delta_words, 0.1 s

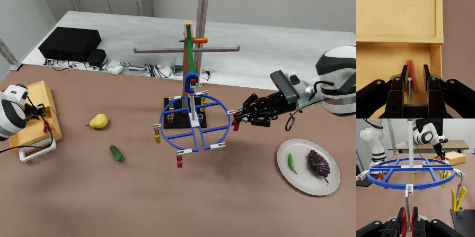R 204 544 382, -91 38 -15, -13 7 99, 18. L -671 757 541, -11 90 43, 87 -12 48, 28. Camera 839, 0 82 57, 100 0 0

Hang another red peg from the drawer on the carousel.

R right 0 tipaway 0 close 18 L right 1 down 1 near 3 tipaway 0 open 1
